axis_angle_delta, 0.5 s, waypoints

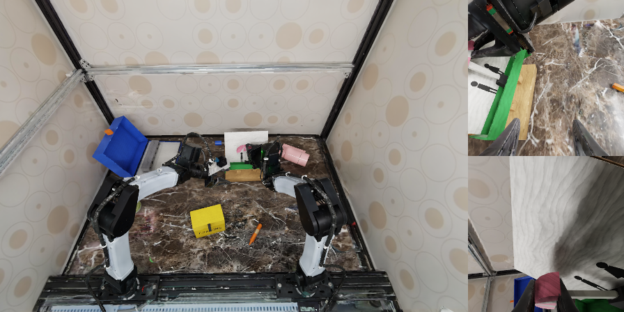R 509 -131 183, 88 39 -27, -20 -21 -96, 22. L 379 -33 154, 14 -87 -48, -99 -8 -14, 55. Camera -127 -55 897, 64 -1 -77, -1 -100 0

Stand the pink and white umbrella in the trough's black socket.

right position: 1.1 -1.1 -1.9; rotation: 0.48 0.83 -0.28 16.0; gripper: 1.1
left position: 0.0 0.0 0.0; gripper: 5.6
